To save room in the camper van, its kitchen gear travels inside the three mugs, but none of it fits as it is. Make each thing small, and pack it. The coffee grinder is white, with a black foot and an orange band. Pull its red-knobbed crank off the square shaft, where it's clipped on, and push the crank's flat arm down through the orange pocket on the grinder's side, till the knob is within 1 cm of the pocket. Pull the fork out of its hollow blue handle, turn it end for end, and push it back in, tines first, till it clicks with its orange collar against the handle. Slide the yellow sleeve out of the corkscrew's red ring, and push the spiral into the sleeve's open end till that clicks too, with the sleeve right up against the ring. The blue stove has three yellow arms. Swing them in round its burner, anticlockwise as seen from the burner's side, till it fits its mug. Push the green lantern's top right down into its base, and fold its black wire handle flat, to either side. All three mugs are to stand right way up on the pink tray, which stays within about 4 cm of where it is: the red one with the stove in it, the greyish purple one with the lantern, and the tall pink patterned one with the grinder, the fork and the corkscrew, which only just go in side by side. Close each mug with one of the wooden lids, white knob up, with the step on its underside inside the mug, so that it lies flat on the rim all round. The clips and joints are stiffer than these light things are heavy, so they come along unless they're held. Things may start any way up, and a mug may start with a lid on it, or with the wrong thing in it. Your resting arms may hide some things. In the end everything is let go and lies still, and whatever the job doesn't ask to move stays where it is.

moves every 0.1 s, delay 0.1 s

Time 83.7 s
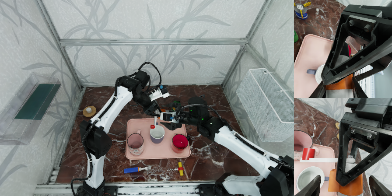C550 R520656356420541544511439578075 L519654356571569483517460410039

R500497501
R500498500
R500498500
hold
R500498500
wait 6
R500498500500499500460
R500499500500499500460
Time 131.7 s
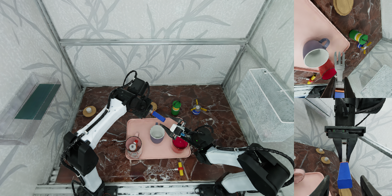C550 R522659351418484555554446564047 L507661364547583529552447567015

hold
hold
hold
hold
R500500499500499501460
R501500499500499501460
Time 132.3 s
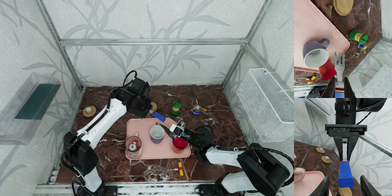C550 R521660351418485555554446565037 L507661364547583529552447567015

R501500499501499501473
R500500499500499500479
R500500499500499500479
R500500499500499500479
hold
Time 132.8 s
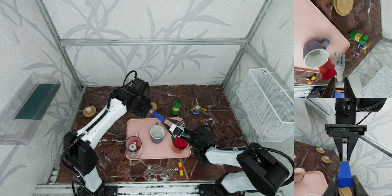C550 R521660351418484555554446564022 L507661364547583529553447567015

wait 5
R502496494500500500490
R504493490499501499490
R507489488499503498490
R507487487499504498490 L498500502
R506486486500504498490 L496502504
R506486486500503498490 L493504507500497502490
R507488487 L492505508501496503490
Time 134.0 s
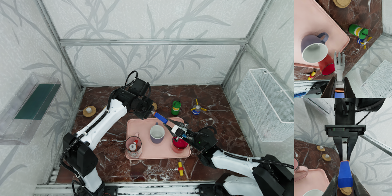C550 R524657347420489558554446565022 L509660361550582527553446565015

R506489489 L492505508501497503490
R505492491 L497504504
R506501493 L504504498
R506504493 L506504496498502499490
R505502496 L506503496498502499490
